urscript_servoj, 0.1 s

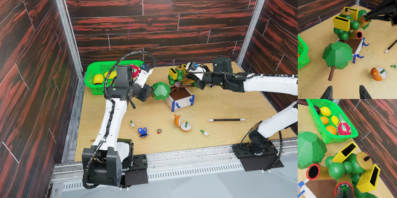R joints 41 70 47 4 1 -32, 308 -41 241, 72 60 -34, 68 -53 50, 6. L joints -14 39 47 -40 29 17, 213 173 262, 60 -64 -47, -73 -68 0, 38. Camera -462 256 835, 72 -9 -68, -12 -99 0
servoj([0.7240, 1.2215, 0.8137, 0.0637, 0.0217, -0.5499]) # right
rq_move(237) # right
servoj([-0.2379, 0.6890, 0.8286, -0.7048, 0.5088, 0.3042]) # left
rq_move(150) # left

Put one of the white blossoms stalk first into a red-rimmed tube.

servoj([0.7398, 1.1768, 0.8275, -0.0017, 0.0397, -0.5496]) # right
rq_move(255) # right
servoj([-0.3190, 0.6821, 0.7010, -0.4603, 0.5980, 0.2820]) # left
rq_move(158) # left
